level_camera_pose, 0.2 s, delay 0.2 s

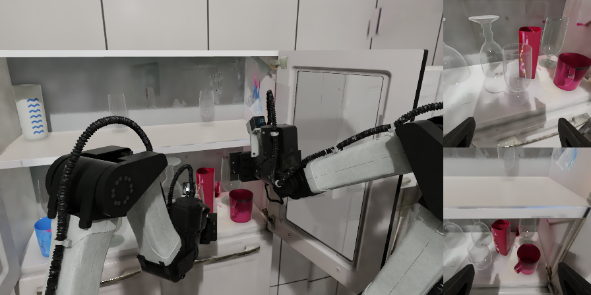R 65 266 722, -29 17 94, 95 0 30, 88. L -80 419 691, -3 20 98, 100 1 3, 87. Camera 528, 0 31 95, 100 0 0
R516566430471517594595500530088 L480605423497520598600501503087

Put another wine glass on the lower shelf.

done
